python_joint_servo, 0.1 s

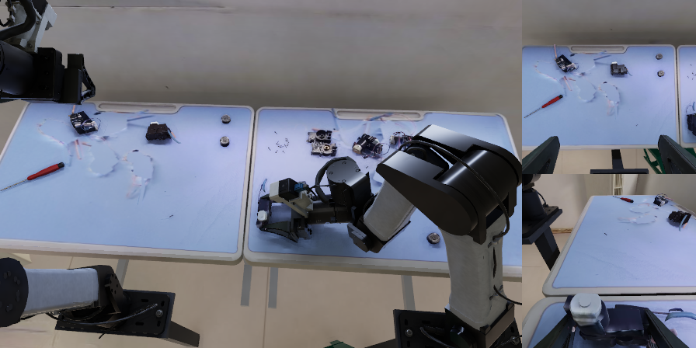R joints 42 122 31 68 -45 -17, 207 41 26, -1 96 -28, 100 1 0, 62. L joints 12 77 98 -84 7 10, 274 350 311, 47 -1 -88, 0 -100 2, 92. Camera -79 1 727, 47 7 -88, 8 -100 -4
right.servo_j([0.736, 2.126, 0.534, 1.181, -0.793, -0.301])
right.gripper.move(0.062)
left.servo_j([0.212, 1.337, 1.703, -1.460, 0.114, 0.180])
left.gripper.move(0.092)

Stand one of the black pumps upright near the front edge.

right.servo_j([0.736, 2.126, 0.534, 1.182, -0.793, -0.298])
right.gripper.move(0.059)
